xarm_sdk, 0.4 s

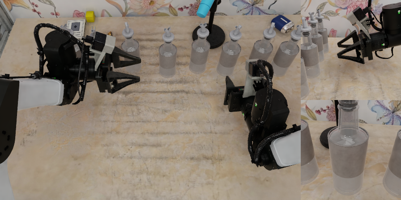R 440 -208 86, 97 8 -22, 9 -100 2, 68. L 411 72 166, 0 -100 -2, -100 0 2, 55. Camera -8 0 705, 52 5 -85, 3 -100 -4
right.set_servo_cartesian([440.1, -208.2, 86.1, 173.8, -77.2, 11.2])
right.set_gripper_position(629)
left.set_servo_cartesian([411.3, 72.1, 166.1, 134.6, -88.1, -44.7])
left.set_gripper_position(509)

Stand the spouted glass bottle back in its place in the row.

right.set_servo_cartesian([437.8, -205.4, 100.9, 177.2, -79.6, 8.4])
right.set_gripper_position(642)
left.set_servo_cartesian([411.3, 72.1, 166.2, 135.1, -88.2, -45.2])
left.set_gripper_position(518)
